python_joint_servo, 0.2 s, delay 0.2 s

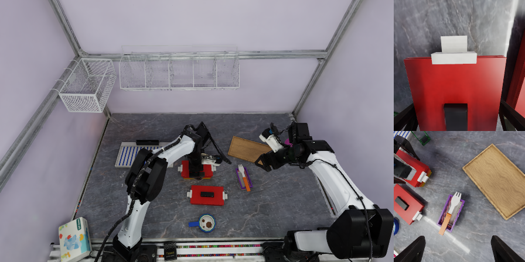R joints 1 78 67 -55 -24 -24, 311 -232 184, 37 42 -83, 52 -83 -18, 80. L joints -35 124 97 -57 8 57, 347 35 46, 1 -18 -98, -100 3 -1, 95. Camera -118 63 894, 64 -2 -77, -2 -100 1
right.servo_j([0.012, 1.367, 1.166, -0.960, -0.427, -0.427])
right.gripper.move(0.080)
left.servo_j([-0.606, 2.160, 1.695, -0.994, 0.143, 0.988])
left.gripper.move(0.095)

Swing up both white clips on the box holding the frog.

right.servo_j([0.157, 1.763, 1.253, -0.794, -0.800, 0.084])
right.gripper.move(0.047)
left.servo_j([-0.568, 2.105, 1.835, -1.224, 0.208, 0.940])
left.gripper.move(0.085)
